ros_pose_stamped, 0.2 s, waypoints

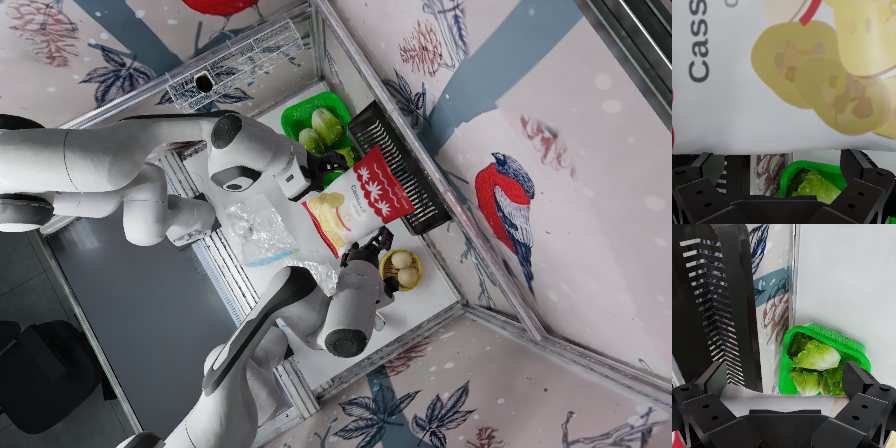R 520 -127 440, 49 39 -78, -85 -1 -53, 85. L 520 51 433, 47 -37 -80, -86 1 -51, 85. Camera 430 -113 1177, 4 8 -100, 86 -51 0
right_pose: {position: {x: 0.5203, y: -0.1274, z: 0.4402}, orientation: {x: -0.708, y: 0.623, z: -0.057, w: 0.327}}
right_gripper: {position: 0.0848}
left_pose: {position: {x: 0.5203, y: 0.0510, z: 0.4334}, orientation: {x: -0.631, y: 0.708, z: -0.312, w: 0.057}}
left_gripper: {position: 0.0850}

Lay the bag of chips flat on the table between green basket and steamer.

right_pose: {position: {x: 0.4969, y: -0.1284, z: 0.4002}, orientation: {x: -0.708, y: 0.641, z: -0.030, w: 0.295}}
right_gripper: {position: 0.0850}
left_pose: {position: {x: 0.4977, y: 0.0340, z: 0.3976}, orientation: {x: -0.645, y: 0.705, z: -0.293, w: 0.030}}
